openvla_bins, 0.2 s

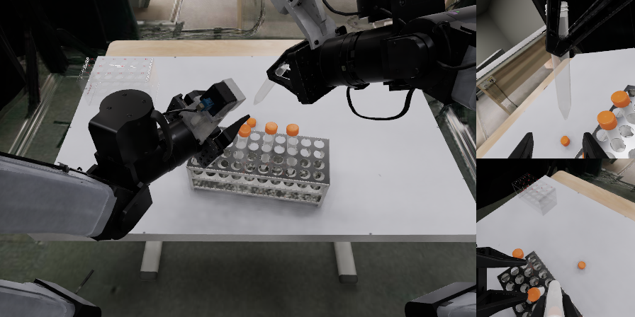R 58 -125 482, -60 -9 79, 72 -50 48, 15. L -7 -78 523, 70 -51 50, 59 81 -2, 44. Camera 549, 0 -59 -81

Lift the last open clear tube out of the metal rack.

124 130 126 130 124 126 0 129 130 126 132 131 124 121
